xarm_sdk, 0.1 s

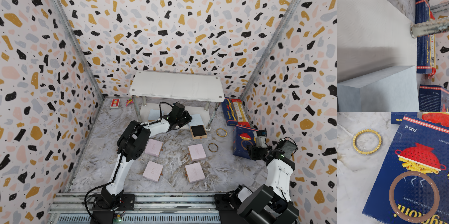R 243 -417 142, 72 4 -69, 6 -100 0, 38. L 463 -113 113, 51 -69 -51, 1 -59 81, 5. Camera -117 52 870, 64 -2 -77, -1 -100 2
right.set_servo_cartesian([243.1, -416.9, 141.7, 179.8, -46.4, 3.7])
right.set_gripper_position(337)
left.set_servo_cartesian([463.0, -112.7, 112.7, 122.5, -17.1, 25.7])
left.set_gripper_position(41)

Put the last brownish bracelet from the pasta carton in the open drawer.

right.set_servo_cartesian([243.9, -420.7, 140.9, 180.6, -46.8, 3.6])
right.set_gripper_position(349)
left.set_servo_cartesian([457.8, -105.3, 84.2, 126.5, -15.6, 24.5])
